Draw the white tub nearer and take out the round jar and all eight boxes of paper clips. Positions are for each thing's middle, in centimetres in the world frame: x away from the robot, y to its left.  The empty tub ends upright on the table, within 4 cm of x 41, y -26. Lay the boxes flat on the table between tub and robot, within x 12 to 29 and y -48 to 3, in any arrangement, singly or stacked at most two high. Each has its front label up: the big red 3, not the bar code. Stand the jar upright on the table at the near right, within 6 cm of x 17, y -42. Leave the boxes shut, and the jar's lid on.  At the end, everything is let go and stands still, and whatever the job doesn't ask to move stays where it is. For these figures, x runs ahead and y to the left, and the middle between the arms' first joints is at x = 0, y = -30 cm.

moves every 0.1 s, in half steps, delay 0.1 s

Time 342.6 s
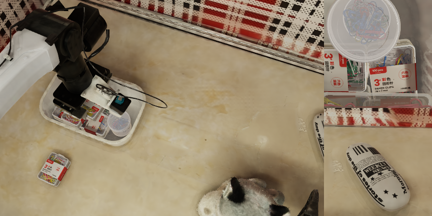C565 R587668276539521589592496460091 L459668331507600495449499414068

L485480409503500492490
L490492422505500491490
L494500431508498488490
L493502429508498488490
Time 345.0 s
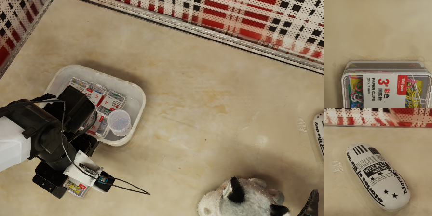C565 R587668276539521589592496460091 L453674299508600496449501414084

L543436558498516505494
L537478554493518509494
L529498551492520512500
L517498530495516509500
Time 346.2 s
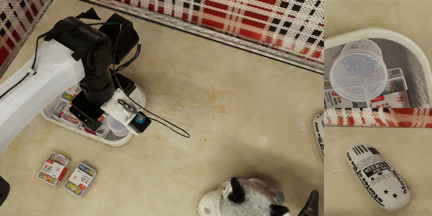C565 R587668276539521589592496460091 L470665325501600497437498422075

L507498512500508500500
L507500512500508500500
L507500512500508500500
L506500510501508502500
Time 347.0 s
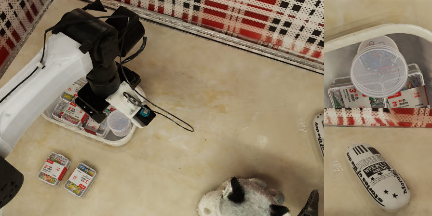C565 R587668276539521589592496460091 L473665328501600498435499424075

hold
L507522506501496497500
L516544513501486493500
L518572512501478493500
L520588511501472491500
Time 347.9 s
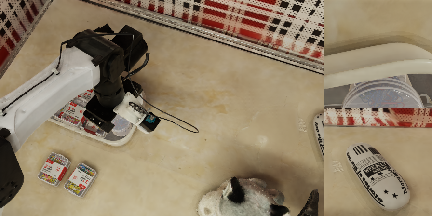C565 R587668276539521589592496460091 L473680328501600497443498418075

L509556501501494493500
L510534503501496493500
L508518503501496493500
L506512500500496494460
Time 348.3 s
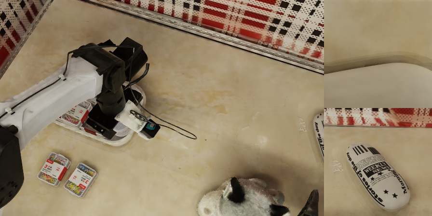C565 R587668276539521589592496460091 L473687328501600497444498417075

L505512496498496494460
L501508493496496495479
L500506489495496498481
L496480484493496499481
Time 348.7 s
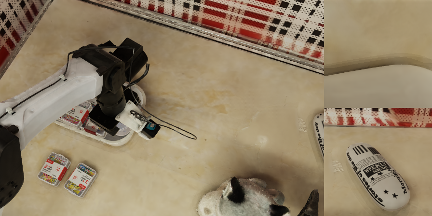C565 R587668276539521589592496460091 L473688328501600497444498417054

L491454478490496502481
L490410476488496503490
L492370481491496499490
L501354482498494494490
L505358474500494494490
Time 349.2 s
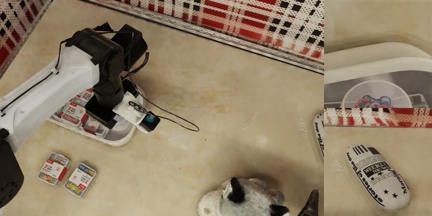C565 R587668276539521589592496460091 L474672329502600497445498417054

L505408438498492496490
L506448409498492494490
L503480397497490497490
L510482407503488492490
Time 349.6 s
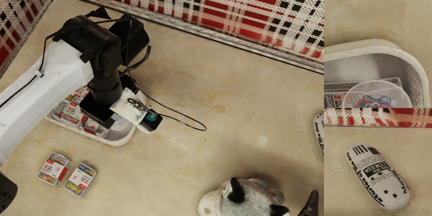C565 R587668276539521589592496460091 L473664317499600494445494417054

L517482424509486485490
L517486424509484485490
L516484450509486485490
L519486451509486485490
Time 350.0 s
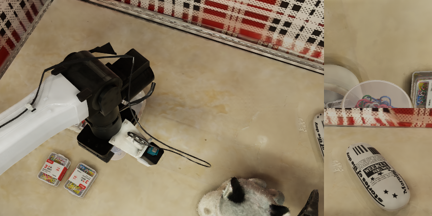C565 R587668276539521589592496460091 L474664303499600495447495415054

L518492443507484486490
L514496423506486489490
L515488442505488487490
L517488446505486487490
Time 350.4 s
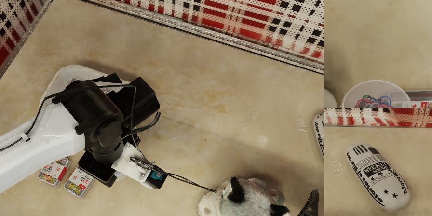C565 R587668276539521589592496460091 L475665293499600495449496414054

L515492442505484487490
L512500424504484490490
L514494438504486490490
L520494444505484487490
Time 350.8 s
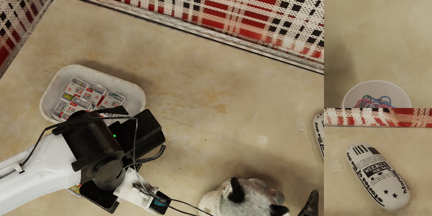C565 R587668276539521589592496460091 L477667280500600496451496413054

L526498442504482488490
L529504428504482490490
L525498444504486490490
L532498450504482490490
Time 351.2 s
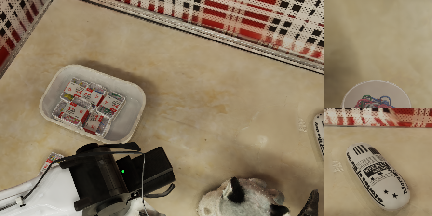C565 R587668276539521589592496460091 L480669269500600496453497412054

L538498450504480490490
L544504439504480490490
L536504451503484490490
L544510458501482493490
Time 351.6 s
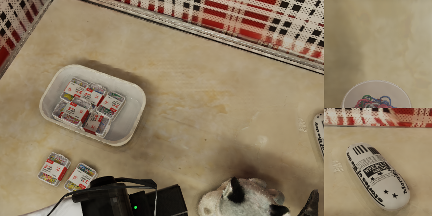C565 R587668276539521589592496460091 L484669260502600497457498410054

L552516457502480495490
L566518449502480495490
L558508461503486490490
L563502468502484488490
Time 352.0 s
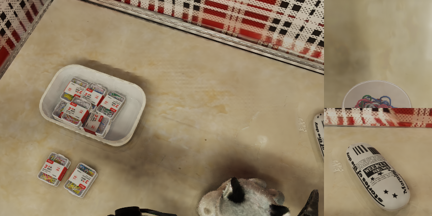C565 R587668276539521589592496460091 L490673252500600497460497408054

L570504469503482490490
L584508462503482492490
L563506468501486493490
L560508471501486493490
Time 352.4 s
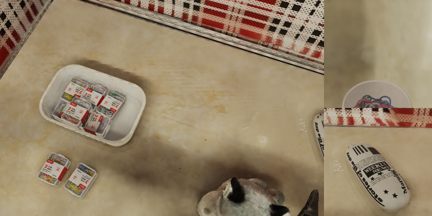C565 R587668276539521589592496460091 L501675244501600498465498406054

L565508474503484490490
L584512468502484488490
L566514471501488491490
L554532478501488491490
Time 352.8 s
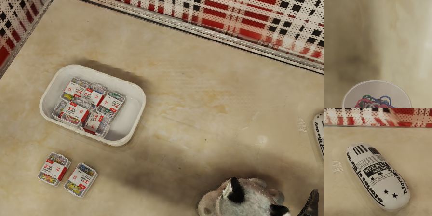C565 R587668276539521589592496460091 L509678240502600498469499405054

L546548486500488489490
L540542492502490488490
L528542495501494491490
L513542499501494493490
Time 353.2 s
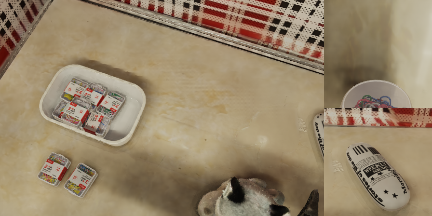C565 R587668276539521589592496460091 L514685237503600498472499404054

L505532502500496496490
L503524503501496497490
L503510503501496497519
L499504503502496499519
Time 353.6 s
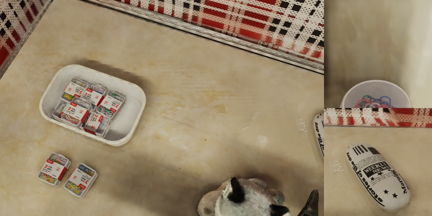C565 R587668276539521589592496460091 L513689237502600498472499404055

L493478503501496502515
L488452503502496504500
L486412508502492499500
L486380512501490493500
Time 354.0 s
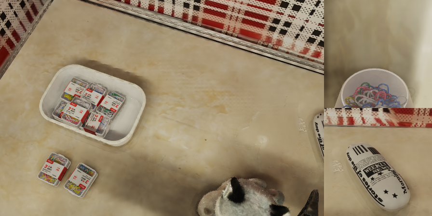C565 R587668276539521589592496460091 L512685237499600498472498404071

L460392525500482489500
L437410536501474487500
L427440538501472487500
L424464546501468491500
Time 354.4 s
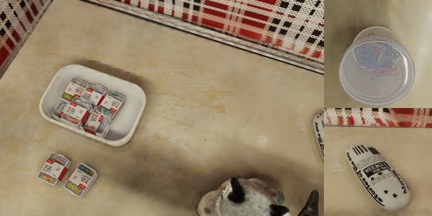C565 R587668276539521589592496460091 L504672240503600498479499402071

L431476548501468493500
L434478551501466491500
L456478540500474489500
L459476543502472488500
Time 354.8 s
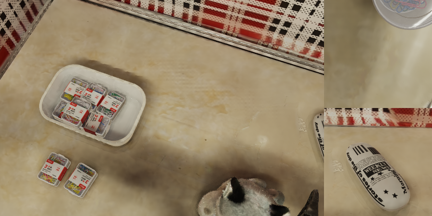C565 R587668276539521589592496460091 L493671246501600499492499400071

L456478550502472488500
L442482560501468491500
L459482547503474490500
L465484551503474490500
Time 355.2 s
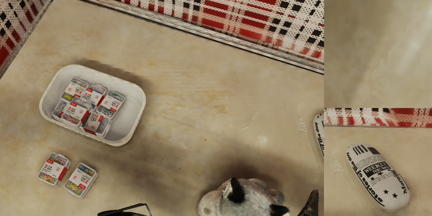C565 R587668276539521589592496460091 L484669254503600499506499400071

L461488559501472493500
L451492572502466495500
L464488556501474493500
L467488552503478492500
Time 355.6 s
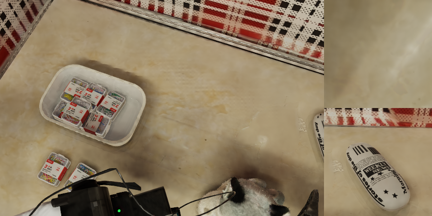C565 R587668276539521589592496460091 L477667265504600500523499403071

L467490561502476495500
L461494574502472495500
L470494558502478495500
L472492553502482495500
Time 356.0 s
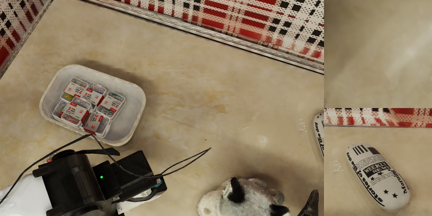C565 R587668276539521589592496460091 L473667274504600500536499407071

L472492559502480495500
L466492575502474495500
L475492560505480496500
L481492560505482496500
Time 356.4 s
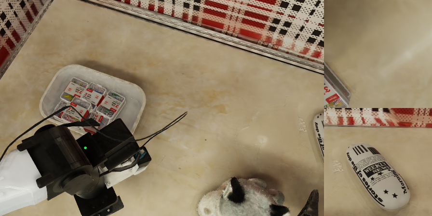C565 R587668276539521589592496460091 L467667283504600501548499412071

L482494566503480497500
L473494582503474497500
L477494566503478497500
L479494560503480497500
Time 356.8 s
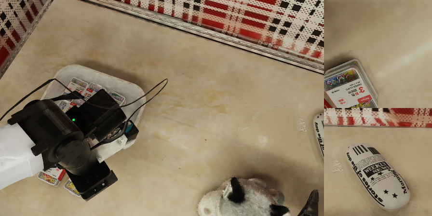C565 R587668276539521589592496460091 L462667294503600501559499419071

L477492566503478497500
L470494581503474497500
L476494564503480497500
L477496559504480498496
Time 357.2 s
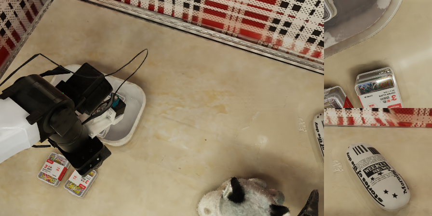C565 R587668276539521589592496460091 L458667304503600502569499428071

L474494564504478498500
L470494581504472498500
L474494563504476498500
L476496557502478499500
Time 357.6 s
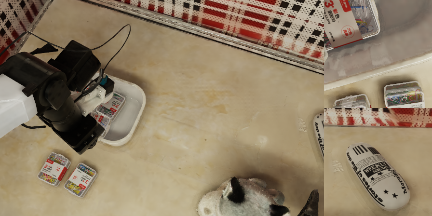C565 R587668276539521589592496460091 L454667314503600502577499436068

L475494551502478499500
L477494559504476498500
L474496554502476499500
L478496541502480499500
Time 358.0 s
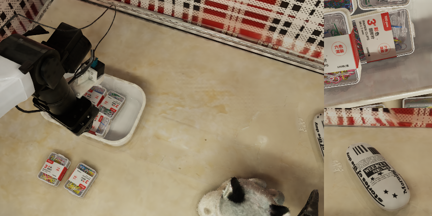C565 R587668276539521589592496460091 L450667323503600502583499445068

L486496534502484499500
L488496529504486498500
L489496526504488500500
L489496526504488500500
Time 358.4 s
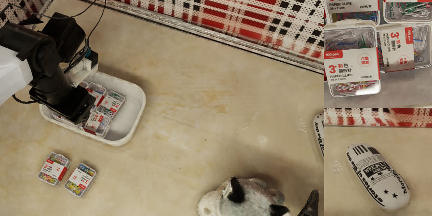C565 R587668276539521589592496460091 L448667327503600502586499449068

L489496526504488500500
L490496528504488498500
L489496526504488498500
L490496519504490498500
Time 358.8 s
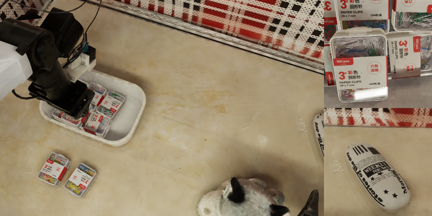C565 R587668276539521589592496460091 L448667330503600503588499452068

L493496514504492498500
L495496509504494498500
L496496510504494500500
L496496510504494500500
L496496510504494500500
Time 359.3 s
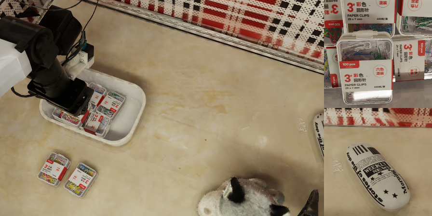C565 R587668276539521589592496460091 L447667331503600503588499453068

L496496510504496498500
L497496508
L499498507
L502498506
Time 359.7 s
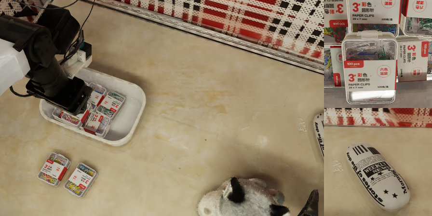C565 R587668276539521589592496460091 L447667331503600503589499455068

L502498504
hold
hold
hold
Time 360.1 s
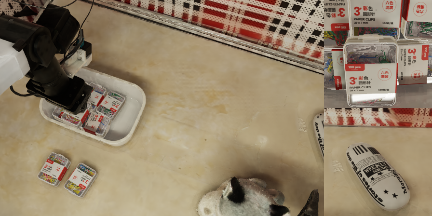C565 R587668276539521589592496460091 L447667332503600504589499455068

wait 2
L503522518508500499500
L506546536519502499500
L505548535517502500500
L502562527515502500500
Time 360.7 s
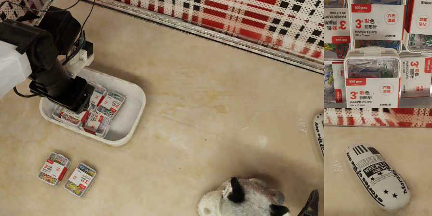C565 R587668276539521589592496460091 L447670334504600507589500455068

L503568523514502498500
L499558513511502500500
L498552505508502499500
L498548505508502499500
